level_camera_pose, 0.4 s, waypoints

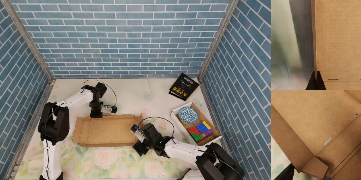R 22 865 340, -49 80 36, 63 4 77, 79. L -219 861 501, -1 100 0, 3 0 -100, 3. Camera 895, 0 77 64, 100 0 0
R505716335451580536563504577079 L445715375499600500503500400003

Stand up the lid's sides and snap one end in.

R502710344464582545568491572080 L444722372497600494503494400000
